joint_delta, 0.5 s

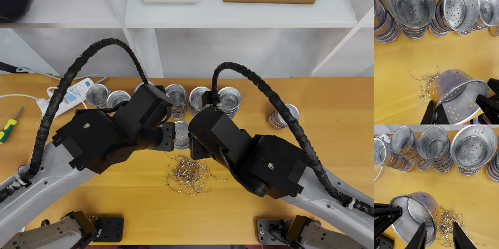R joints 54 85 76 -45 10 43, 252 -14 214, 48 36 -80, 22 -93 -29, 34. L joints -44 85 79 -58 2 -38, 253 63 207, 30 -33 -90, -16 -94 29, 6. Camera 99 11 699, 35 0 -94, 1 -100 0

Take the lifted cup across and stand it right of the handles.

R496516496524481496499 L500500500499500500494
